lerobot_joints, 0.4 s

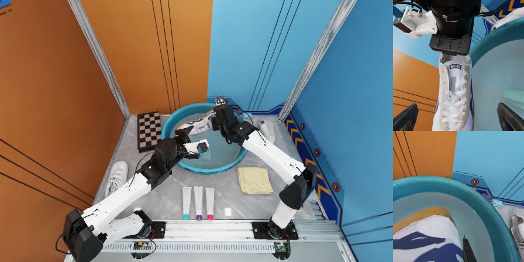R joints 40 101 104 -35 33 10, 439 -55 315, 89 3 -46, 11 -98 15, 14. L joints -40 61 52 3 -3 56, 308 64 321, 80 -58 -15, -42 -37 -83, 93. Camera -124 57 882, 64 1 -77, 1 -100 0
{"right_j1.pos": 40.2, "right_j2.pos": 100.8, "right_j3.pos": 103.6, "right_j4.pos": -34.7, "right_j5.pos": 33.5, "right_j6.pos": 9.7, "right_grip.pos": 14, "left_j1.pos": -39.5, "left_j2.pos": 60.9, "left_j3.pos": 52.2, "left_j4.pos": 3.3, "left_j5.pos": -3.2, "left_j6.pos": 55.6, "left_grip.pos": 97}

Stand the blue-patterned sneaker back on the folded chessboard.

{"right_j1.pos": 40.2, "right_j2.pos": 100.8, "right_j3.pos": 103.6, "right_j4.pos": -34.7, "right_j5.pos": 33.5, "right_j6.pos": 9.7, "right_grip.pos": 0, "left_j1.pos": -33.0, "left_j2.pos": 67.0, "left_j3.pos": 53.1, "left_j4.pos": 8.0, "left_j5.pos": 5.6, "left_j6.pos": 57.7, "left_grip.pos": 98}
